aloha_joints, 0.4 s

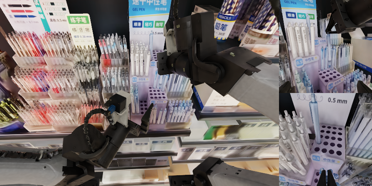R joints 30 59 64 -31 19 7, 317 -110 320, 90 14 -42, 17 -98 3, 5. L joints -73 60 10 65 -40 11, 189 -12 249, 83 -52 20, -53 -85 -2, 93. Camera -84 -1 544, 72 -5 -69, -4 -100 2
[-1.266, 1.044, 0.172, 1.130, -0.690, 0.185, 1.00, 0.518, 1.034, 1.110, -0.532, 0.324, 0.121, 0.05]

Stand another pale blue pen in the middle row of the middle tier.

[-1.266, 1.044, 0.172, 1.130, -0.690, 0.185, 1.00, 0.499, 0.991, 0.988, -0.393, 0.301, 0.106, 0.00]
